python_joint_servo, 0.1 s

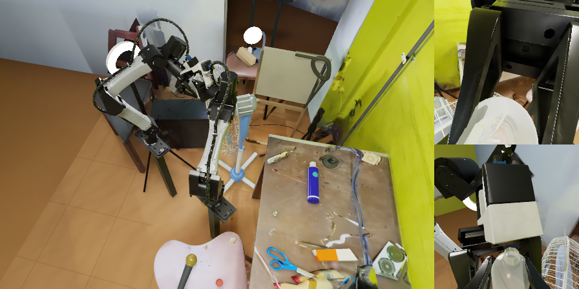R joints 31 65 78 -26 -53 -10, 194 42 434, 10 99 -14, 100 -10 -1, 35. L joints -15 66 84 -63 59 35, 193 30 387, 13 -92 -36, -98 -17 8, 73. Camera -278 -524 1127, 38 37 -85, 70 -71 0
right.servo_j([0.535, 1.138, 1.362, -0.457, -0.923, -0.176])
right.gripper.move(0.035)
left.servo_j([-0.267, 1.147, 1.472, -1.097, 1.027, 0.606])
left.gripper.move(0.073)

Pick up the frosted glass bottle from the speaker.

right.gripper.move(0.000)
left.servo_j([-0.264, 1.130, 1.444, -1.070, 1.033, 0.590])
left.gripper.move(0.074)
